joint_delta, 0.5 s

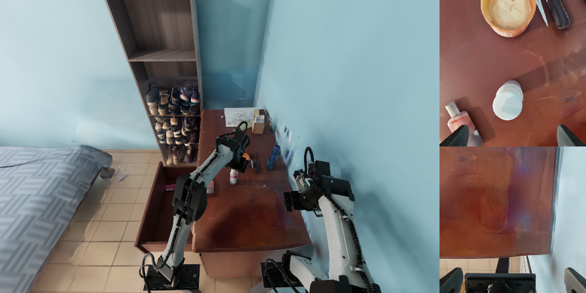R joints -15 63 67 -80 -4 -14, 196 -269 200, 25 0 -97, 0 -100 0, 93. L joints -33 125 122 -66 -2 -7, 425 -44 155, 31 -16 -94, -44 -90 0, 80. Camera -96 43 839, 70 -1 -72, -2 -100 0

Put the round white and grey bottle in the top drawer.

R500500500500500500499 L501518377656489474499
